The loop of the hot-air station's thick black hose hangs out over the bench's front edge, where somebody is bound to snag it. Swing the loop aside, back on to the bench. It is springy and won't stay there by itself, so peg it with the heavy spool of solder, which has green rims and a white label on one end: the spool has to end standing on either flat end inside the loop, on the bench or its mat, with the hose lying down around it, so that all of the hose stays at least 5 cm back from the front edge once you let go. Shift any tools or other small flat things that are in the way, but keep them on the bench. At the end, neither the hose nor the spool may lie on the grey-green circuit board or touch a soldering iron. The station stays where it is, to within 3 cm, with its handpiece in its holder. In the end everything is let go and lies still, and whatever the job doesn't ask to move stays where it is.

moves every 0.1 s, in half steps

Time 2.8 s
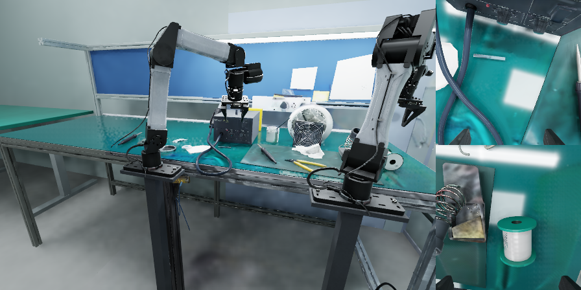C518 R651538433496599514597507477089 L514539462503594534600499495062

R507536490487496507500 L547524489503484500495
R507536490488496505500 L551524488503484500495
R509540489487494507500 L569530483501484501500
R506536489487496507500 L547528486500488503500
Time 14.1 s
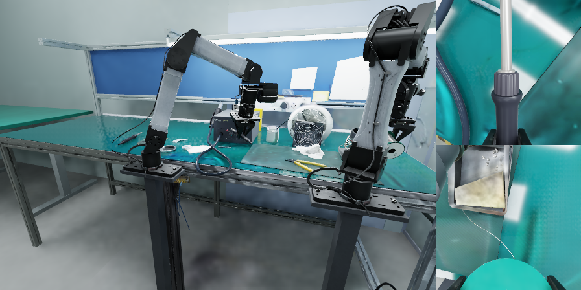C518 R637551417496599511599505484066 L521553449492595531596499528019

R449492525533490494490 L444500522501486499490
R431496525536488494490 L424502527500482500490
R444492525530490497490 L445498523500486500490
R446490539531490498490 L451498526500488497490
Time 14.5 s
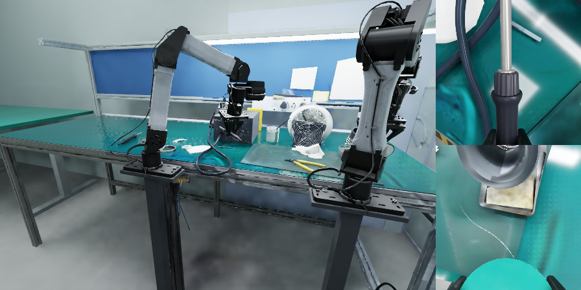C518 R628551417499598521599503490066 L510552453490595530593499536019

R446494547533490497490 L445502529500490500490
R429496552535486497490 L428506534499488501490
R444494543533490500490 L448502526500492500490
R447490549534492501490 L452502528500492500490
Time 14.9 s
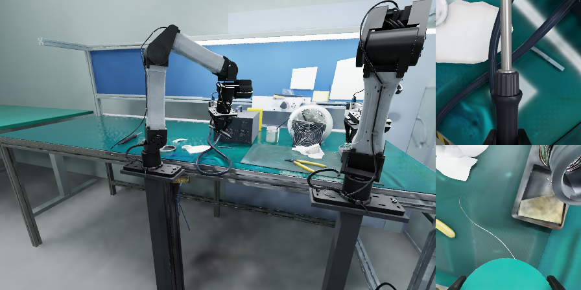C518 R618551419499595530600502497066 L500551458488595529590498543019

R447492557534492501490 L449506533500492500490
R432492562537486501490 L433510540499490501490
R448490556532490503490 L451508532499494501490
R450486557535492503490 L455506534500496500490
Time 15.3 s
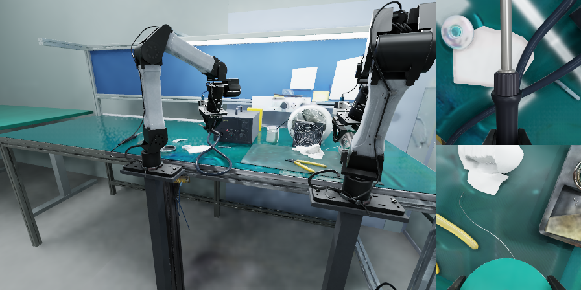C518 R609551423497592538600502504066 L490551463486595528587498549019

R445486564537490504490 L453508538500496500490
R429486571539486504490 L437510547500492500490
R451484562534490504490 L456508535
R451480565537492504490 L464510541499498499490
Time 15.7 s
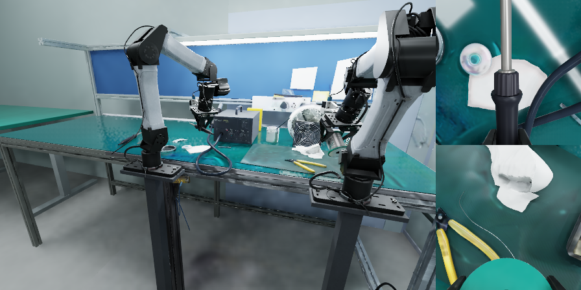C518 R599552427493589545599502511066 L480552470484595528584498554019

R445478567539490504490 L464512549499498499490
R428476572544486506490 L452516563497494500490
R422474572545484507490 L452518569497494500490
R425470572546486509490 L460522572497498500490
